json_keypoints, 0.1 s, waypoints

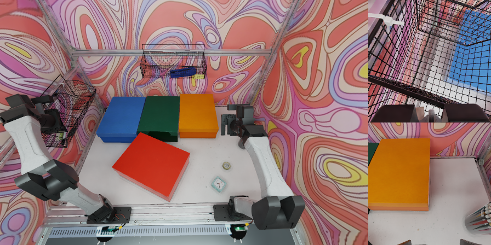R 334 -302 239, 74 0 -67, 1 -100 1, 74. L 317 514 282, 60 15 -79, 29 -95 5, 7. Camera -123 -52 866, 64 -2 -77, -2 -100 0
{"right": {"points": [244.9, -301.9, 319.4, 333.6, -254.6, 238.7, 334.7, -348.6, 239.7]}, "left": {"points": [245.3, 496.0, 376.5, 321.1, 500.7, 282.7, 313.2, 526.4, 281.5]}}

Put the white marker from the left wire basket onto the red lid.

{"right": {"points": [244.9, -301.9, 319.2, 333.5, -254.6, 238.5, 334.7, -348.6, 239.4]}, "left": {"points": [237.9, 469.7, 441.3, 329.1, 485.5, 364.3, 324.0, 504.8, 364.8]}}
